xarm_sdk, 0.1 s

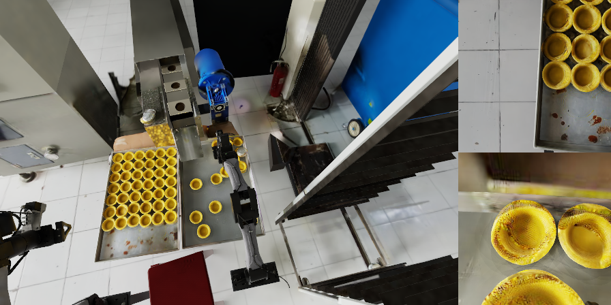R 633 -276 83, 67 6 -74, 8 -100 -1, 60. L 275 378 294, 44 2 -90, 3 -100 -1, 92. Camera 45 -217 1062, 49 -9 -87, -18 -98 0
right.set_servo_cartesian([632.9, -275.8, 82.7, -179.1, -42.3, 3.9])
right.set_gripper_position(556)
left.set_servo_cartesian([274.8, 377.7, 293.9, -179.6, -26.2, 1.7])
left.set_gripper_position(850)

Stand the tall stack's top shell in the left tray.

right.set_servo_cartesian([620.1, -277.2, 137.6, -179.3, -44.7, 4.4])
right.set_gripper_position(540)
left.set_servo_cartesian([274.8, 377.7, 294.0, -179.6, -26.2, 1.7])
